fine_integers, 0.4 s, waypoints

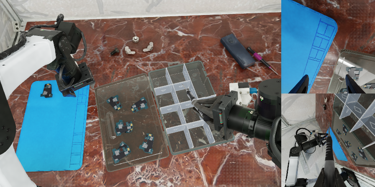R 239 -118 198, 49 75 -44, -43 -23 -87, 14. L 361 222 68, 1 -8 -100, 42 -91 8, 59. Camera 5 -9 726, 46 6 -89, 1 -100 -6
23908,-11773,19792,-18685,8083,-2198,1357,36111,22177,6837,29913,6563,-148,5925

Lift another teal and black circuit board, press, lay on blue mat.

23903,-11781,19797,-18673,8062,-2208,0,35375,14103,5840,28758,8610,-368,5960
